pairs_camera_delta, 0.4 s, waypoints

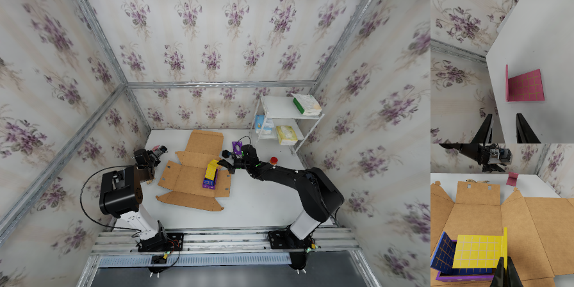R 23 108 757, -89 3 46, 24 -82 52, 3. L -399 60 868, -22 -40 89, 55 71 45, 26. Camera 788, 1 -64 -77

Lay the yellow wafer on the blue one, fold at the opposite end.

R: position x=-1 y=+12 z=-2 rotation rx=+0.6 ry=+0.1 rz=+0.1 grip=-3 | L: position x=+0 y=+0 z=+0 grip=+1
